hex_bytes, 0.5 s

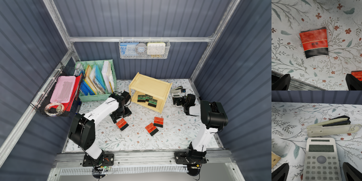R 386 824 595, -9 49 87, 99 0 11, 88. L -105 760 363, 0 100 -1, 85 0 52, 87. Camera 881, 0 77 64, 100 0 0

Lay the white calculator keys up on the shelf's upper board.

6C387094680D83A7F600F800800800800800800000
